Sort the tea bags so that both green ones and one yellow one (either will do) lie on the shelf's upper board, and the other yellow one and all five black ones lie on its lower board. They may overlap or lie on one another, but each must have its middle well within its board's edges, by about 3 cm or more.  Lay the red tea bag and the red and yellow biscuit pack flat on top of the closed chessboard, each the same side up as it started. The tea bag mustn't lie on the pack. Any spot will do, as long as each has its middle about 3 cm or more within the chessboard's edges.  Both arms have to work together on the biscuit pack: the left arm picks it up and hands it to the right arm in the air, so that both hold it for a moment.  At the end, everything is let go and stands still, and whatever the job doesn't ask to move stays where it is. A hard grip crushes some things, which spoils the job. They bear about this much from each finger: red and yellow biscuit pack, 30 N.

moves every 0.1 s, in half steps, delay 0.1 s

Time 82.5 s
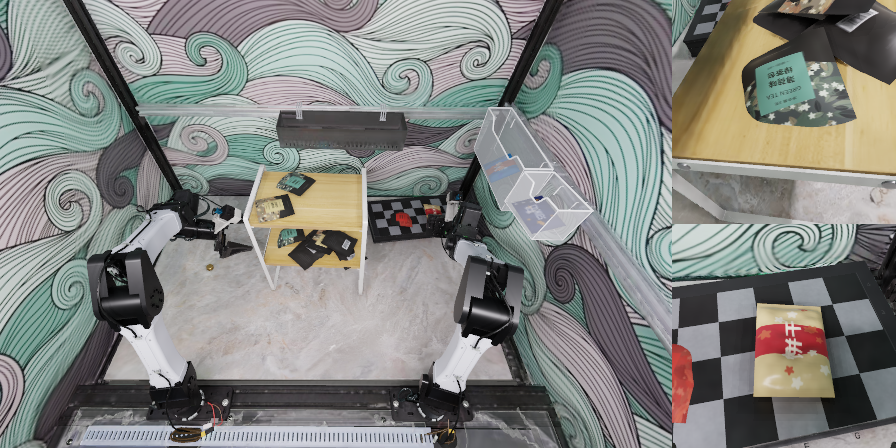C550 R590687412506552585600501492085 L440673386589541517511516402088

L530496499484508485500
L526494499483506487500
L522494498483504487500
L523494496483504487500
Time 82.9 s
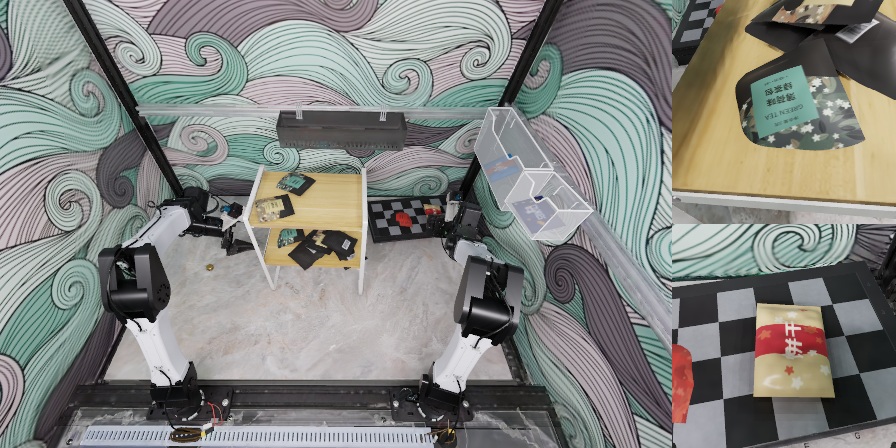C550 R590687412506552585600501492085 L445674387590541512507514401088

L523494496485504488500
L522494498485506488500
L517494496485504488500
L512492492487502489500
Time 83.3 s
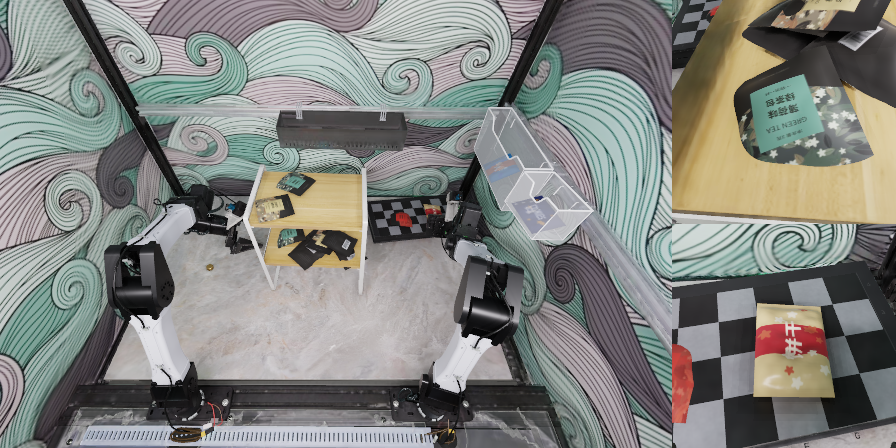C550 R590687412506552585600501492085 L447675388591541510505512401088

L507492488487502489500
L505492487488502487500
L505492487488502487500
L506492489490502488500
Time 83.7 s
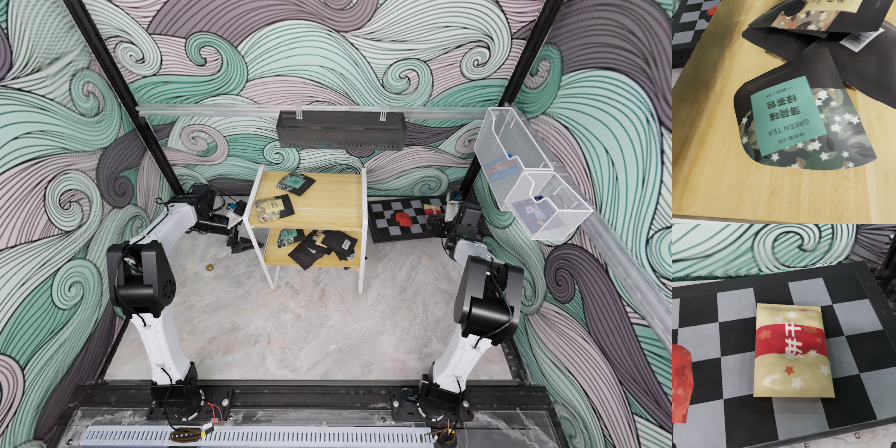C550 R590687412506552585600501492085 L448675388591541509505511401088

L506492489490500488500
L506492489489500489500
L506492489489502489500
L505492487489502489500
L504492489490502488500
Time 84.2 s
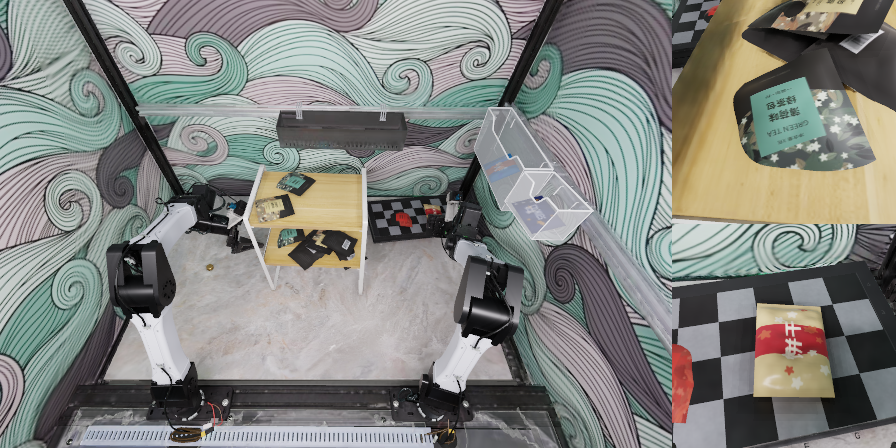C550 R590687413506552585600501492085 L448675388591541509505511401088

L506492489492502488500
L506492489492502488500
L506492489490502488500
L506492489492502488500
L509502488492502488500
L512514490493502489500
L516524487495504490500
L518530487495504490500
L533518487495508490500
L545508487495514490500
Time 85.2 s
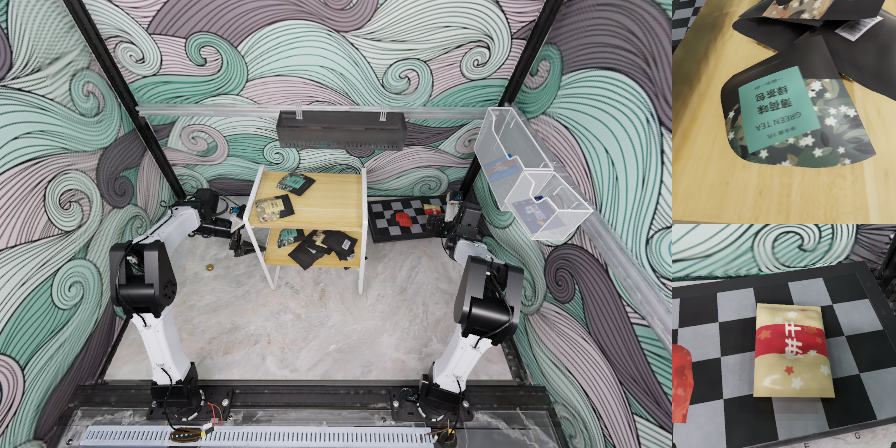C550 R590687413506552585600501492085 L449679388591541508504511401088

L560504484493518489500
L574504481493522491500
L581506479493524491500
L579508477490524492500
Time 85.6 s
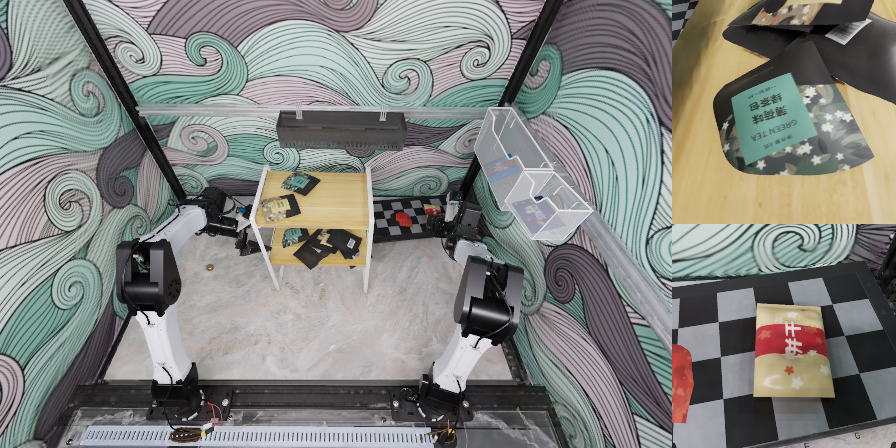C550 R590687413506552585600501492085 L455678388592540504498513401088

L550510487489506496500
L526512495486488497500
L505512504487474499500
L498504512490466503500
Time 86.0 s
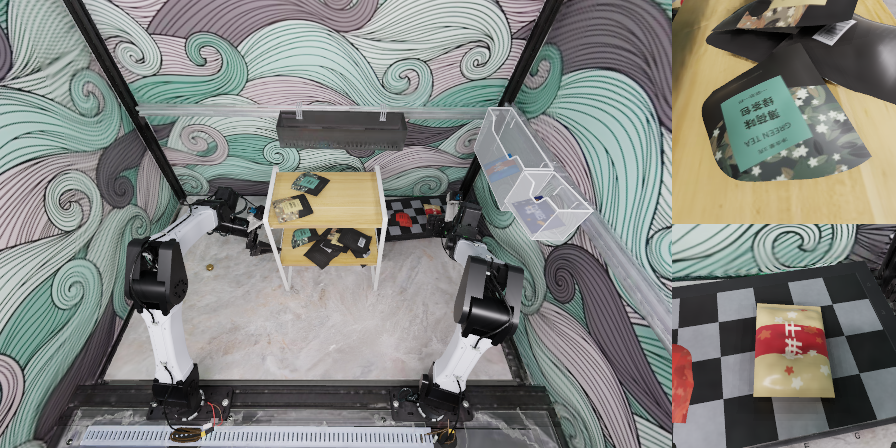C550 R590687413506552585600501492085 L461680387592539501497510401088

L494496521496462505500
L491494529498460506500
L495496530493468508500
L501496526488476510500
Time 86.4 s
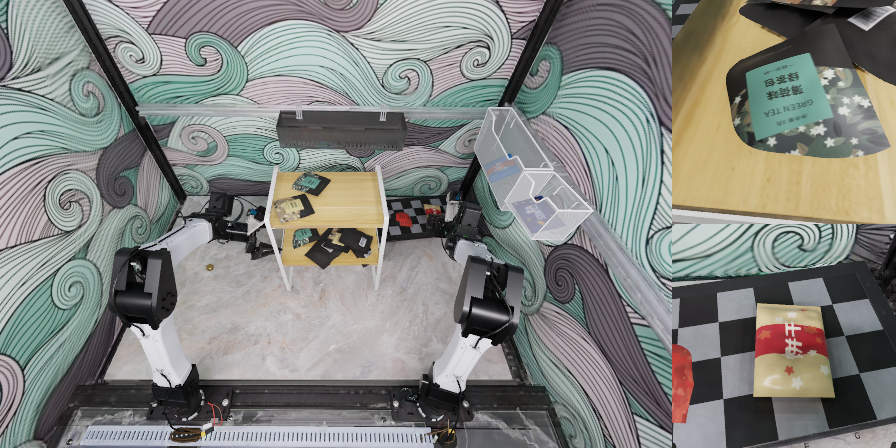C550 R590687413506552585600501492085 L459681388589542515514506401088

L503496514481482512500
L505492508476486512500
L508492501480492507500
L508498495484496502500
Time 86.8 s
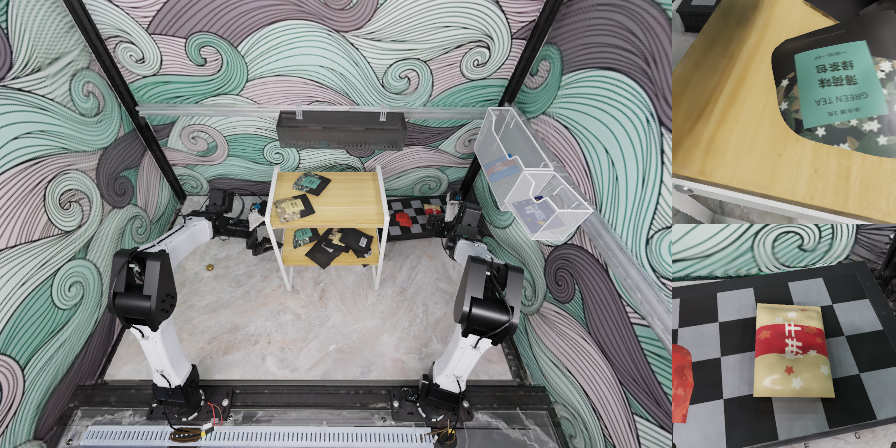C550 R590687413506552585600501492085 L459680392584550522524503403088

L504510489485498499495
L502514490487500499495
L502512490490500498494
L502512490490500498494
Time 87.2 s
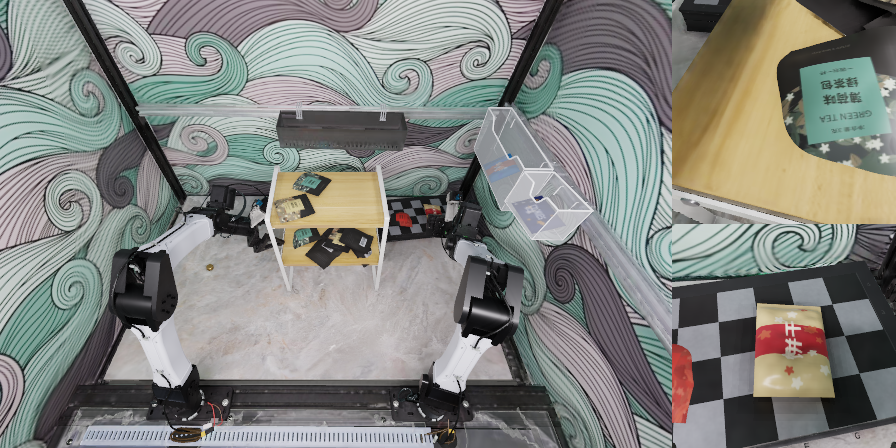C550 R590687413506552585600501492085 L460679392583551522525501403083

L502510490490500498494
L502510490490500498494
L502510490490502498494
L502510490490502498494
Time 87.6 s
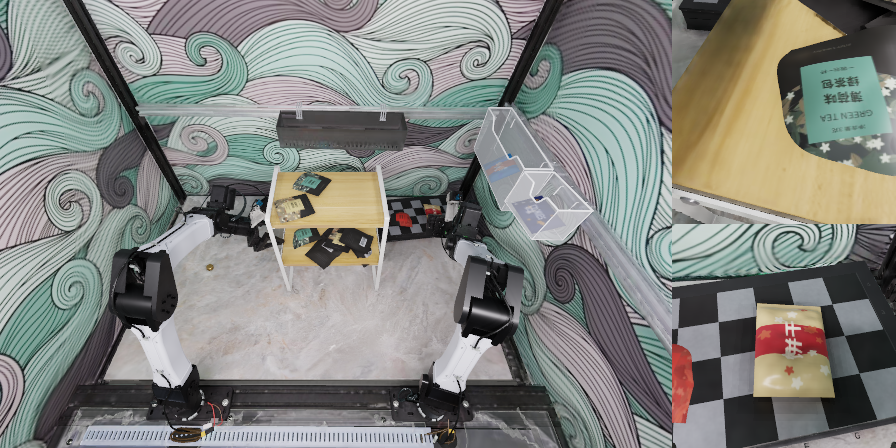C550 R590687413506552585600501492085 L460679392583551522525500403074

L502510490490502498494
L501508492493502497494
L501508492493502497494
L503508493494502498494
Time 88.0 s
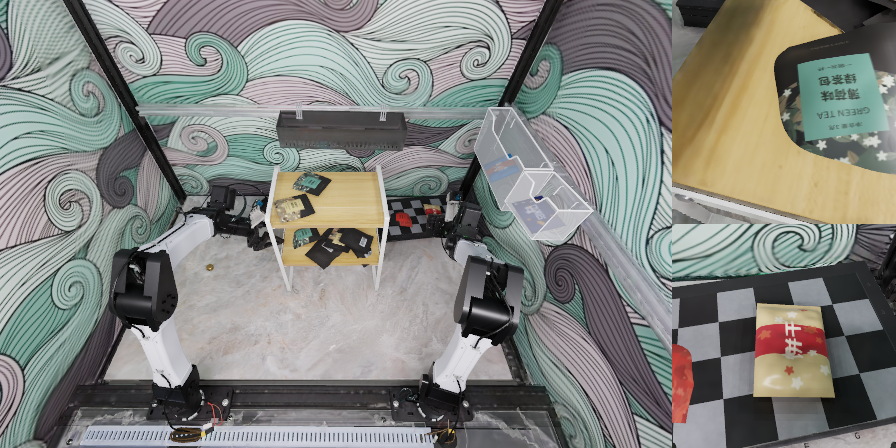C550 R590687413506552585600501492085 L460680392583551521525499403065

L503508493494502498500
L502508494493502497500
L502508494494502498500
L500508494494502498500
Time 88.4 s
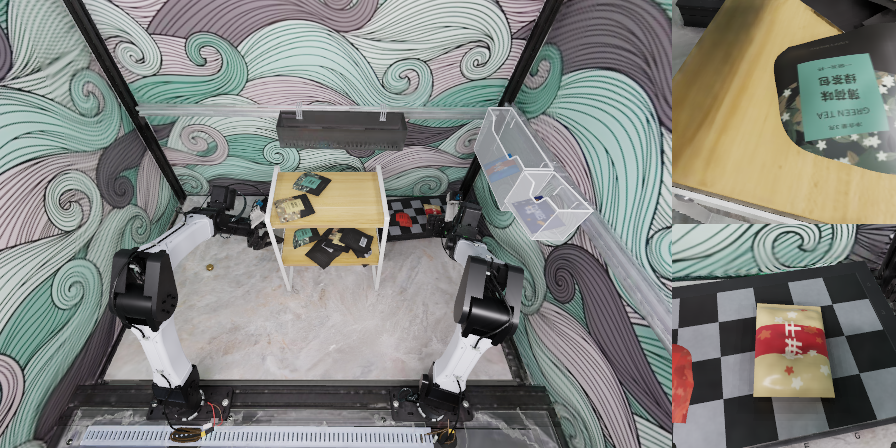C550 R590687413506552585600501492085 L460680392583551521525499403061

L503506493494502498500
L497490492495502490500
L493476491498502484500
L473472487498500476500
L460472482500500472500
L450472481502498473500
L457460484505498476500
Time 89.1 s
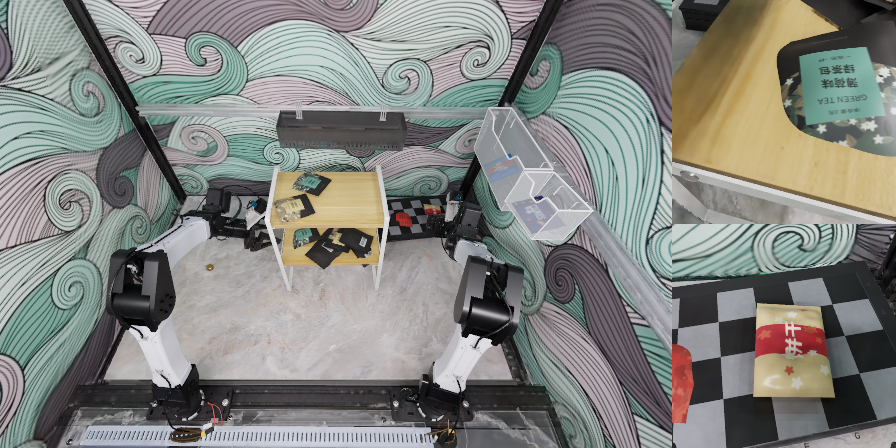C550 R590687413506552585600501492085 L456680392586547522527496404061

L472454483508500479500
L481456482506502483500
L484462481504502484500
L483468483502502488500
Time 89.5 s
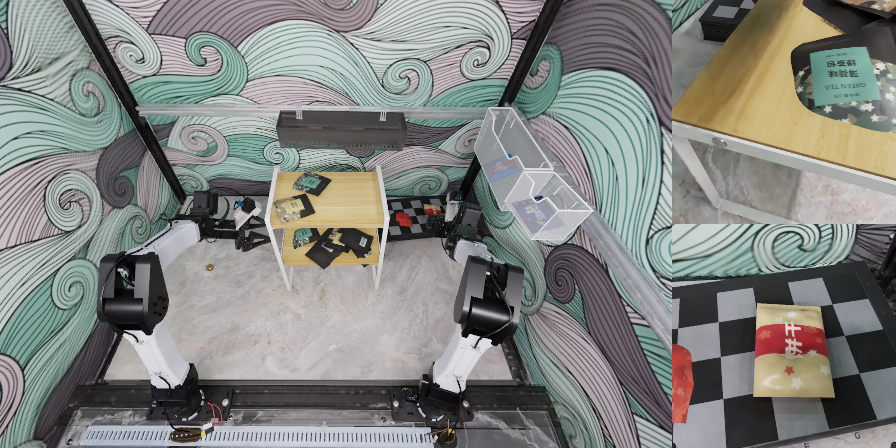C550 R590687413506552585600501492085 L451677391587541526529497404061

L484472481501502487500
L482472480501502487500
L484474479500502489500
L489476479500502489500
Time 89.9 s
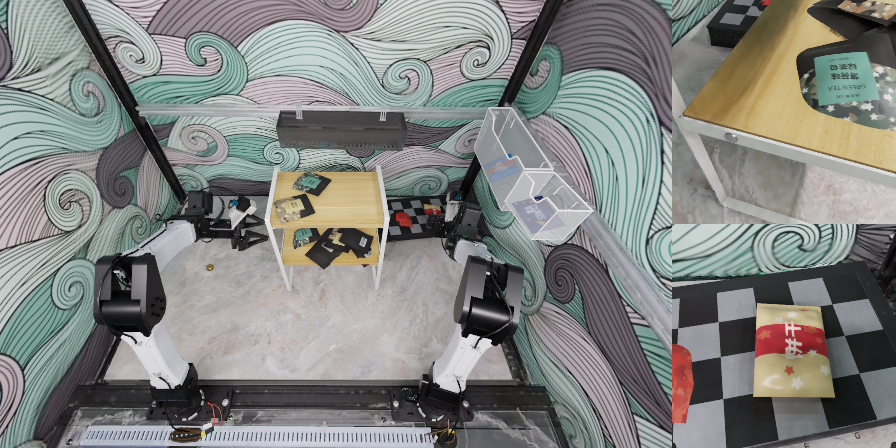C550 R590687413506552585600501492085 L448675391588539527531497405061

L495480479499504491500
L497482480499504491500
L498482482499504491500
L498482482499504491500
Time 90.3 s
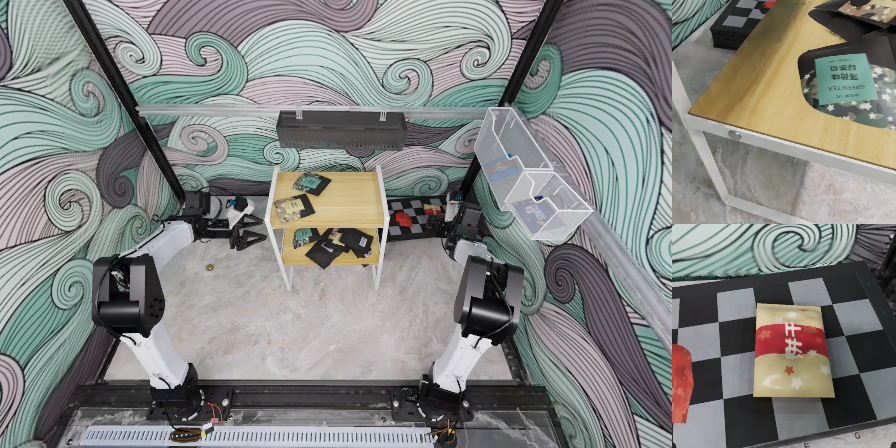C550 R590687413506552585600501492085 L447675391588538527531497405061

L496484481499504491500
L496482481499504491500
L496484481498504493500
L498484482498504493500
L498484482498504493500
L498482484500504494500
L498482484500504494500
L498482484501504492500
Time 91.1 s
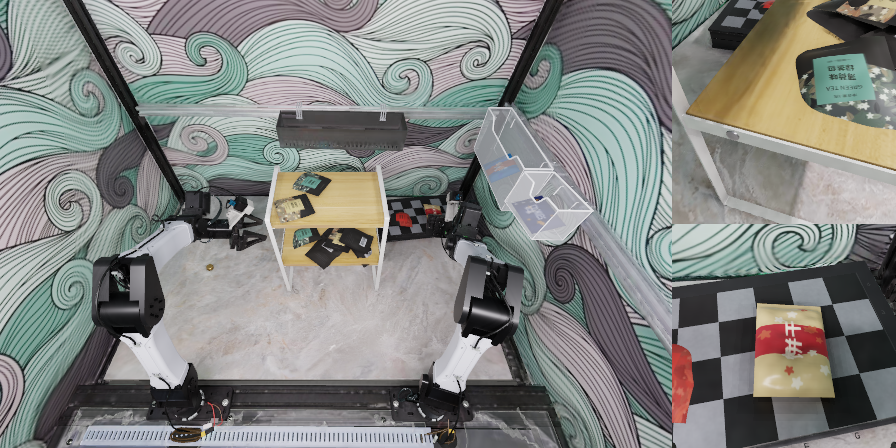C550 R590687413506552585600501492085 L447675391588538527531497405061

R475496486504484501495 L498482484499504491500
R451494473507468503495 L498482484499504491500
R428492460511456504494 L498482484501504492500
R415478455518446505494 L498482484500504494500
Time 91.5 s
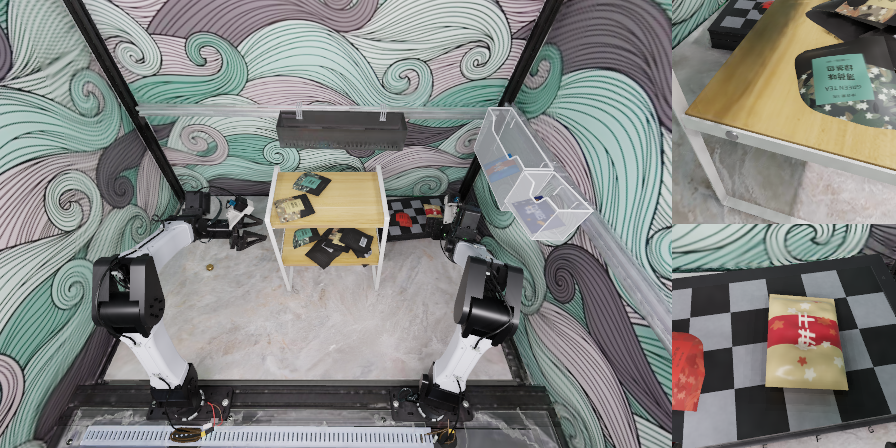C550 R587690410500553585600503498079 L447675391588538527530497405061

R413460458524442505494 L498482484500502494500
R411454460528440506494 L498482484498502493500
R408460456526440506494 L498482484498502493500
R404464453525440507494 L498484484500502494500
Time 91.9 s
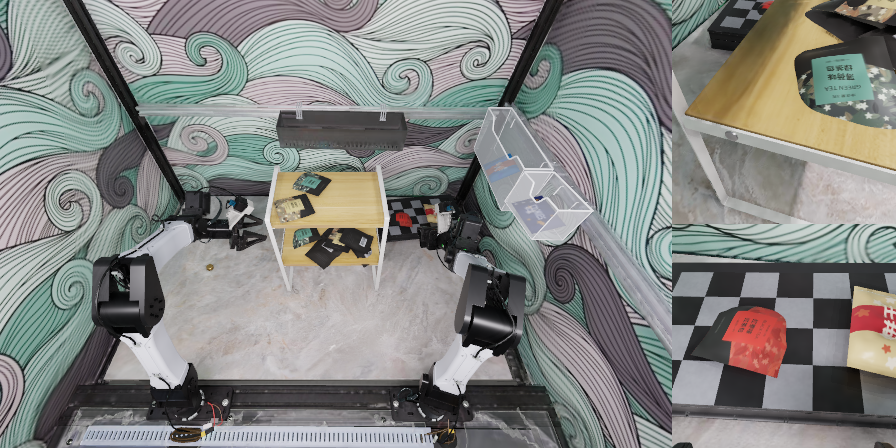C550 R576689404478547585597507522071 L447675391588538527530497405061

R406466449523438507494 L498482484500502494500
R404466449523438507494 L498482484498502493500
R403466446525438507494 L497482486500502494500
R402468441525438507494 L497484486498502493500
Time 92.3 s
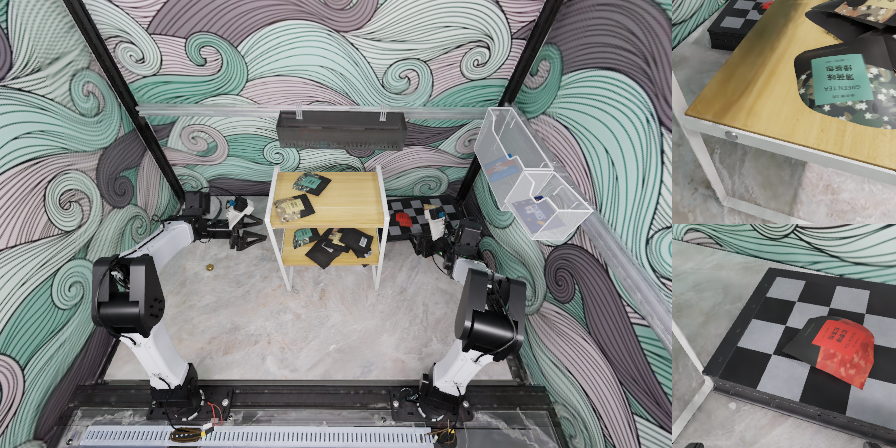C550 R565687398455539580588508546062 L447675391588538527530497405061

R403470440522438509494 L497484486498502493500
R399470438522436509494 L497484486500502494500
R400470436522436509494 L497484486500502494500
R401476434521436508494 L497482486500502494500
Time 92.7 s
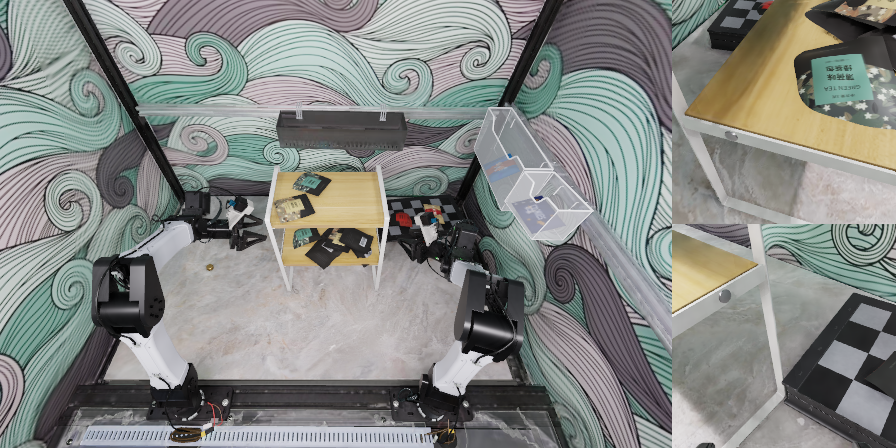C550 R553684392434530569573506568053 L447675391588538527530497405061

R409482440516450508494 L497482486500502494500
R419488448510462508494 L497484486498502493500
R430492458504476506494 L497484486498502493500
R437488468505486504494 L497484486498502493500
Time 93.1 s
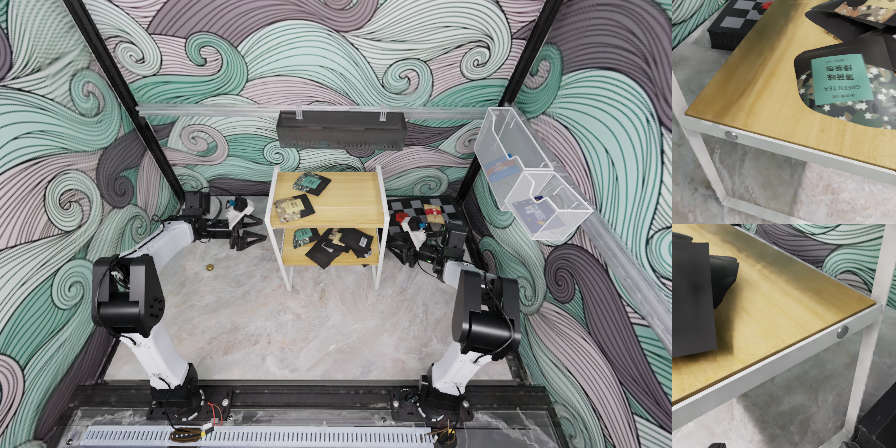C550 R541683386420524555557503582044 L447675391588538527530497405061

R448484474505490504494 L497484486500502494500
R457482479503496503494 L497484486500502494500
R462484481501498503494 L497484486498502493500
R457486479501496503494 L499486487498504493500
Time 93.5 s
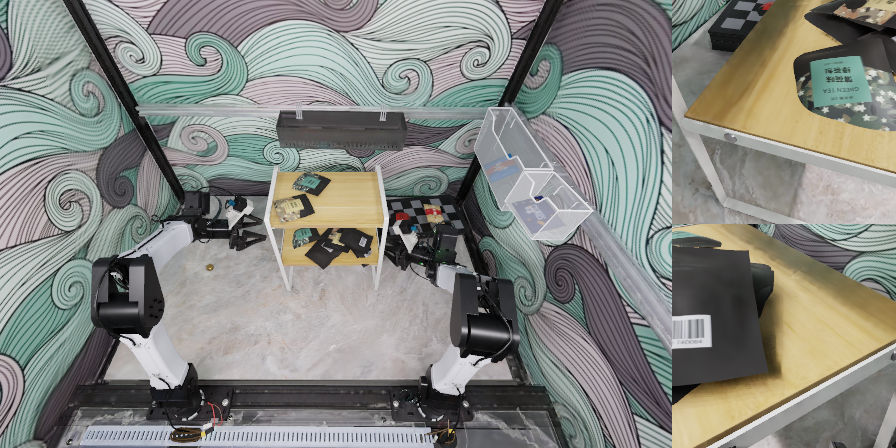C550 R535683384418523553555502584035 L447674391588538527530498405061

R455486478501494503494 L499488487498502493500
R461488479500492504494 L499488487498502493500
R464490478500492504494 L499490487498502493500
R464490476500492504494 L498488489500502494500
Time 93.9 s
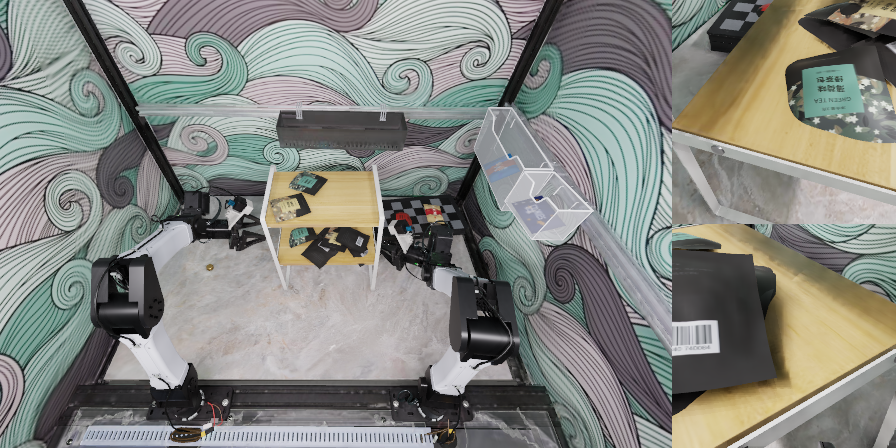C550 R532682384419523554556501583026 L447674390589538527530497405061

R462490477501492503494 L498488489500502494500
R460490476499490502494 L497486490
R464490476499490504494 L497486490
R471490476499490504494 L497486490
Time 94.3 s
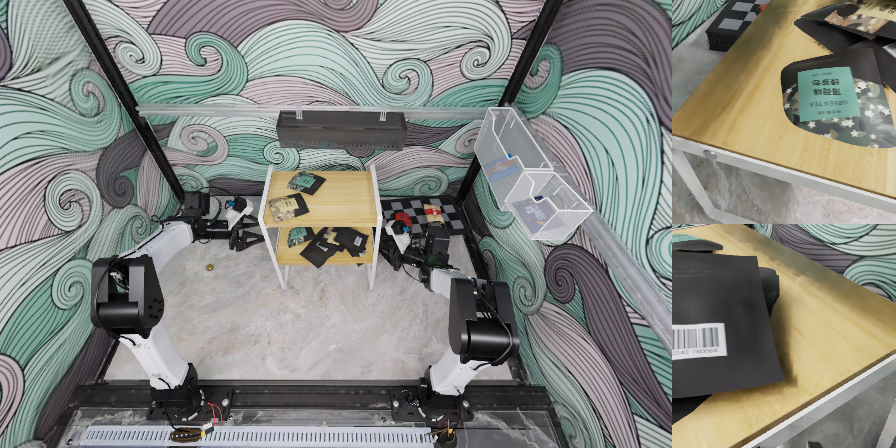C550 R530682384419523555556501583017 L447674390589538527530497405061

R474492477499490504494 L497486490
R476492478500490504495 L499486491
R478492479500490504495 L499488491
R478492479501492503500 L501492492
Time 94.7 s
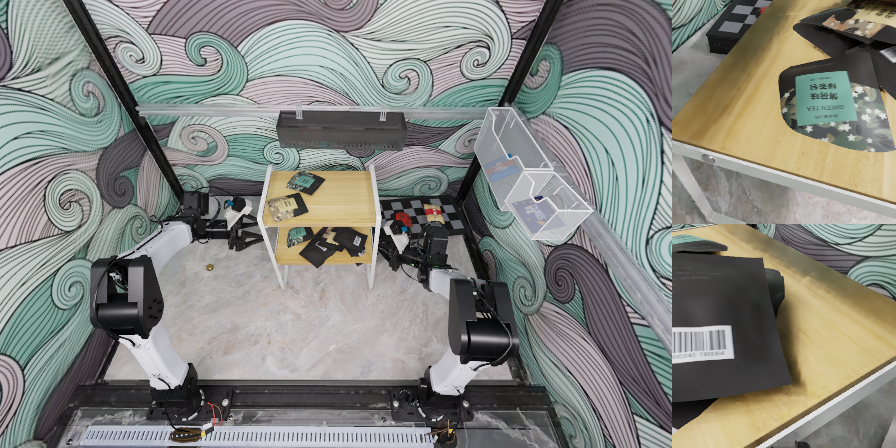C550 R529682384419523554556501583006 L447674390589537527530497405061

R480492480499492502500 L500492494
R482494480499492504500 L500492494
R482492480499492504500 L500492494
R482492480499492504500 L500492494
R482492480499492502500 L500492494
R482492480499492502500 L500492494
R482494480499492502500 L500492494
R482494480499492502500 L500492496
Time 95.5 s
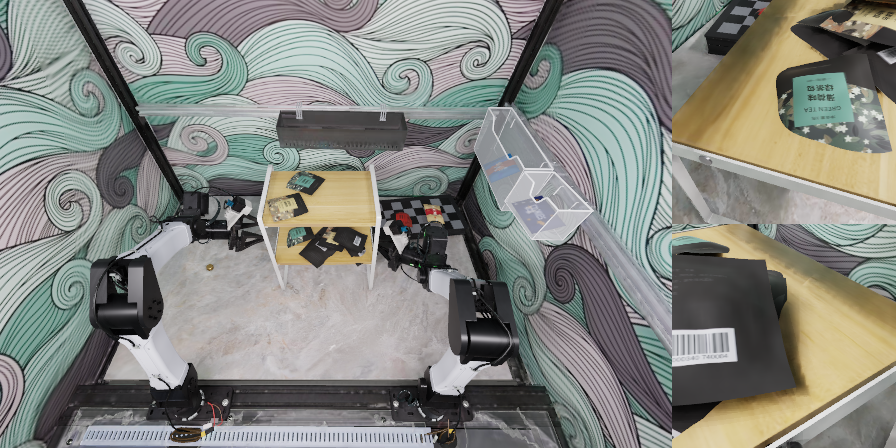C550 R529682383419523554555501583002 L447673389589536526530496405061

R482492480499492502500 L499494497
R482492480499492502500
R482494480499492502500
R472492477499492502500
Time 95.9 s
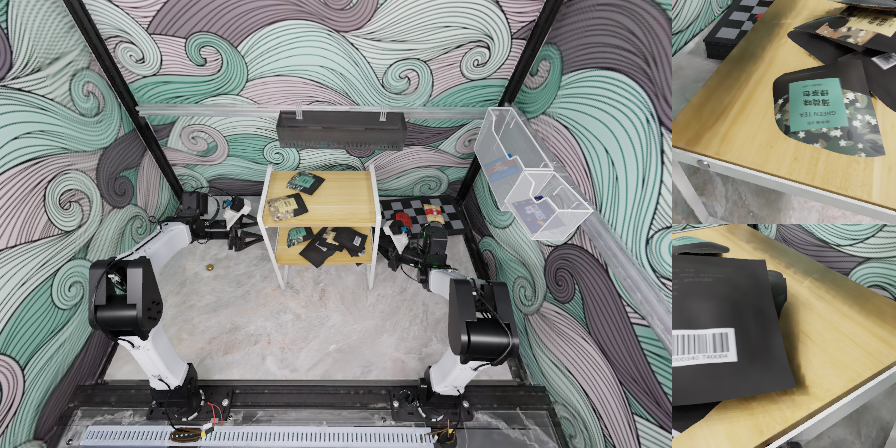C550 R529682383419523554556501583002 L447673389590535526529496404061

R461492474499492502500
R451492471499492502500
R444492468499490504500
R450492468499488504505
R462492471498488506505
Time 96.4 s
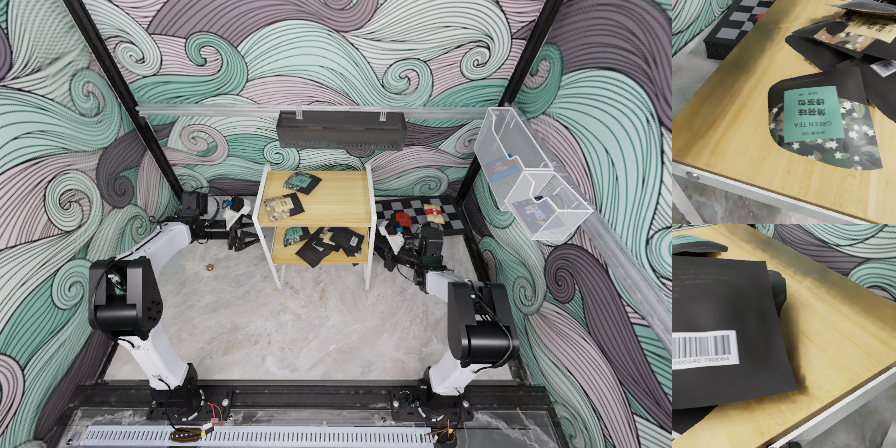C550 R525681383420524555557500582002 L447672389590535526529496404061

R502496473499490504500 L498490495506516502515
R531498473499490504500 L497480490511530504515
R557500479497494503506 L495472490515544506523
R574504485495502502505 L497484480511550506515
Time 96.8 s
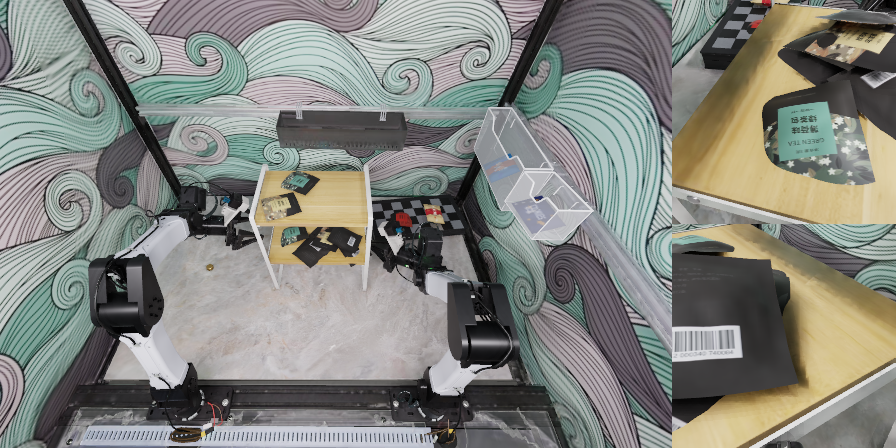C550 R527681382419523554556501583003 L446668390591535522522503403078

R572502502494514500511 L508522469498540506508
R567498515493522497510 L516546459489526502500
R542494514494518498506 L517544461485514499500
R550492526493526495511 L520544476489508500500
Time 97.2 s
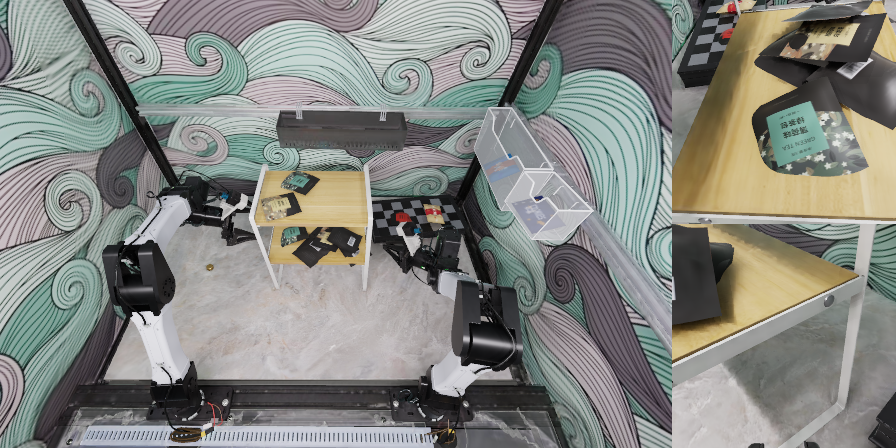C550 R539683384425526561564504577015 L446667390592537509506511401089

R562492534491534495510 L525542486492506499500
R555492530493530497505 L523534490494506500500
R563492532491534496510 L519518494
R566498536489538496510 L511508498
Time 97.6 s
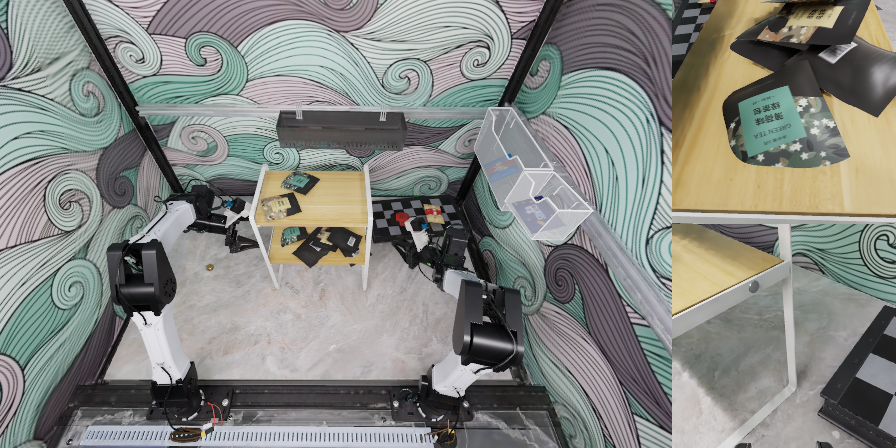C550 R548684388435530570574504567027 L448672387593537506504507400089

R555496530490532498506 L510508497
R564498535488536498511 L508508495
R571504538486540497510 L508508495494502500500
R559506531488532498505 L508508495494502500500
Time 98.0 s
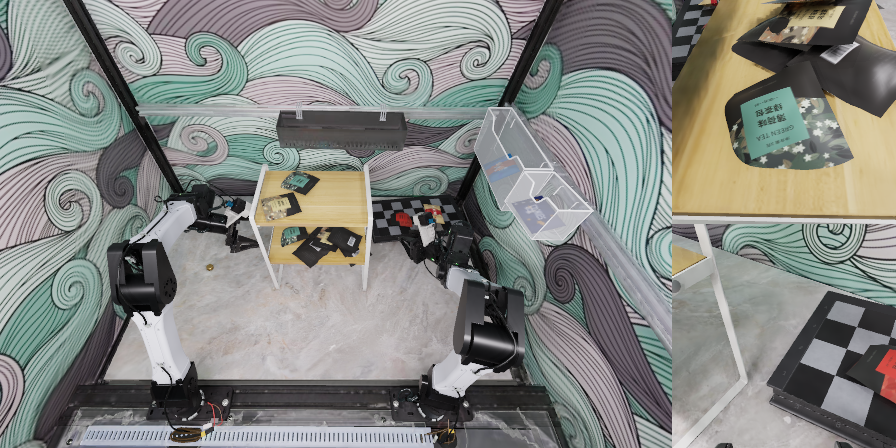C550 R555683393446533578583504556040 L448672388593537507504508400089

R566512534485536499510 L508508495494502500500
R572518536483540500510 L508508495494502500500
R559514531485534501506 L509508493494502500500
R567512532485536499511 L509508493494502500500
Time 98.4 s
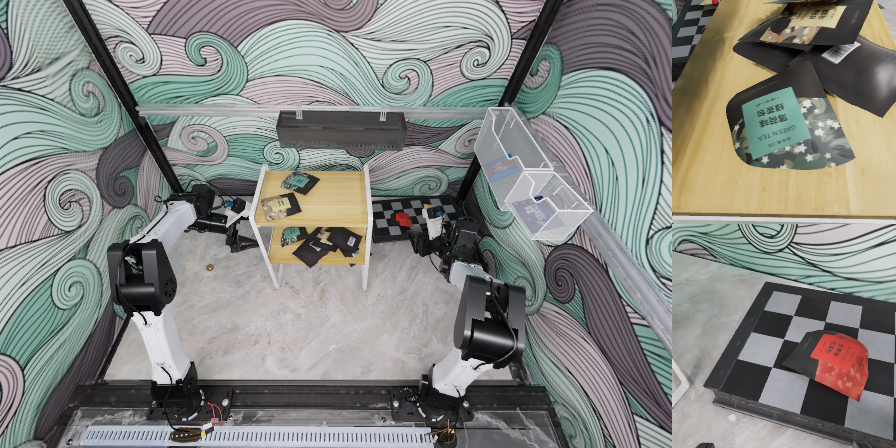C550 R566684399464538585592504538054 L448672388593537507504509400089

R573512534484540498510 L509508493494502500500
R561512530485534499505 L509506493494502500500
R564514529485536499510 L509506493494502500500
R561516525485534499510 L509506493494502500500
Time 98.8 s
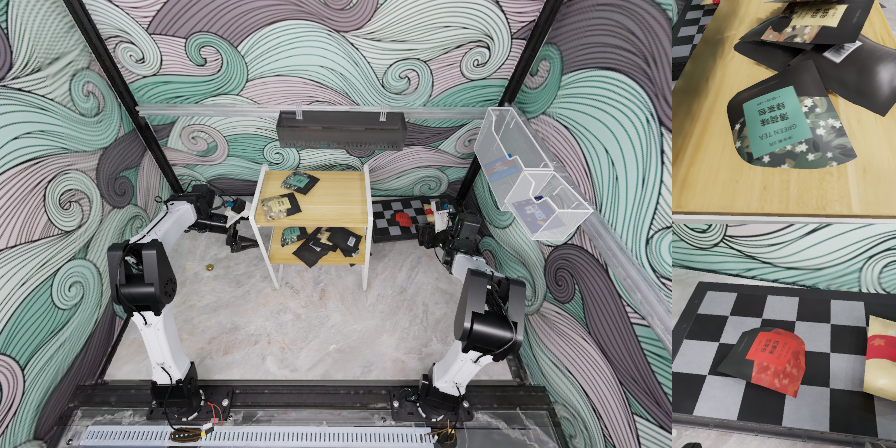C550 R575684405479543588597503522067 L448673388593537507504509400089

R561514525487534499506 L510506491494502500500
R547510518492526499500 L510506491494502500500
R540510513492522499511 L510506491494502500500
R536510512491520501510 L510504491494502500500
